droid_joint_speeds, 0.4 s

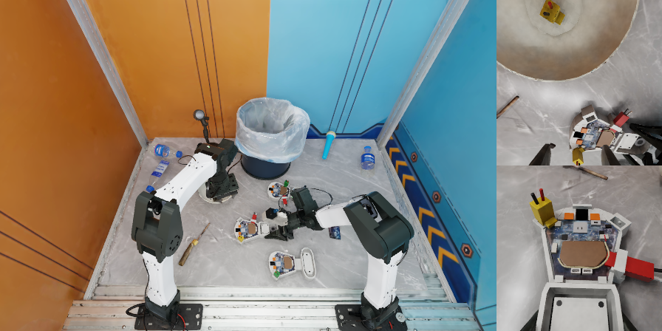R joints 29 113 50 7 -49 -48, 280 -5 13, -4 84 -54, 100 5 0, 54. L joints -23 111 98 -73 4 -42, 350 142 121, 4 -10 -99, 32 -94 11, 39. Camera -123 51 882, 63 1 -77, 1 -100 -1

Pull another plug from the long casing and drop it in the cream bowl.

[0.00, 0.00, 0.00, 0.00, 0.00, 0.00, 0.87, -0.45, -0.24, -0.55, 0.19, 0.15, -1.26, 0.57]
